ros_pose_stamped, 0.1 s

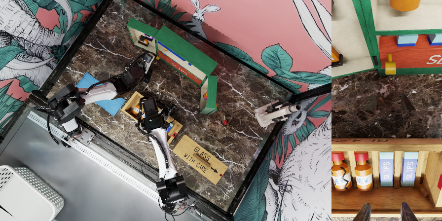R 244 -44 115, 7 0 -100, -8 -100 -1, 34. L 476 142 95, 85 -8 -52, -9 -100 -1, 30. Camera 203 -116 1229, 10 7 -99, 53 -85 0
right_pose: {position: {x: 0.2442, y: -0.0438, z: 0.1151}, orientation: {x: -0.999, y: 0.040, z: -0.033, w: 0.002}}
right_gripper: {position: 0.0336}
left_pose: {position: {x: 0.4756, y: 0.1421, z: 0.0950}, orientation: {x: 0.870, y: -0.042, z: 0.491, w: 0.020}}
left_gripper: {position: 0.0296}

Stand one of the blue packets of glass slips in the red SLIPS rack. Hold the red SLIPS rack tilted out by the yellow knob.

right_pose: {position: {x: 0.2442, y: -0.0438, z: 0.1152}, orientation: {x: -0.999, y: 0.040, z: -0.033, w: 0.002}}
right_gripper: {position: 0.0348}
left_pose: {position: {x: 0.4890, y: 0.1386, z: 0.1070}, orientation: {x: 0.858, y: -0.028, z: 0.512, w: 0.022}}
left_gripper: {position: 0.0304}
